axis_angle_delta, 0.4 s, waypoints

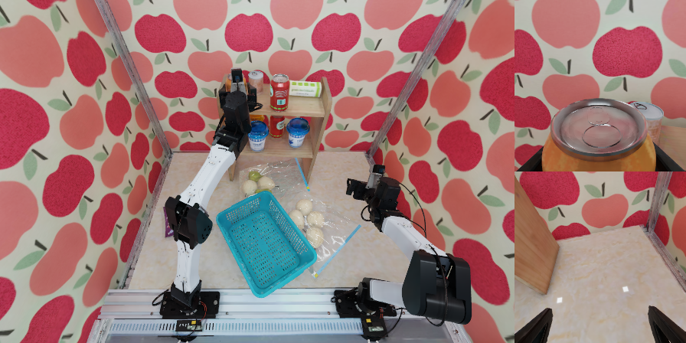R 400 -354 174, 90 -5 -43, -11 -99 -13, 93. L 567 139 501, 98 13 16, 13 -99 -1, 76. Camera -118 68 878, 64 0 -77, 0 -100 0

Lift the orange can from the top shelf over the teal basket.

left position: 0.2 0.0 -0.5; rotation: -0.26 0.97 0.01 0.6; gripper: 5.0
